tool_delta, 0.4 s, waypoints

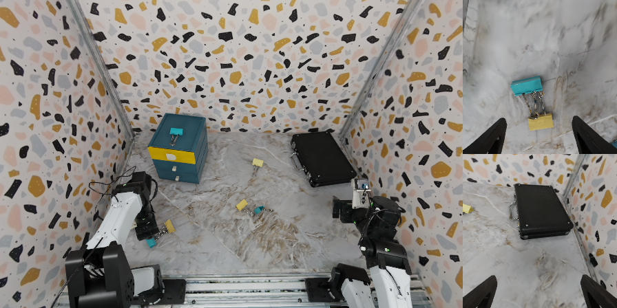R 417 664 385, 13 46 88, 98 -16 -5, 89. L -280 787 329, -13 99 2, -45 -7 89, 71. Camera 874, 2 75 66, 100 -3 0

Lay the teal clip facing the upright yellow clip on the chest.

R500500500500499500500 L506483513507503500501
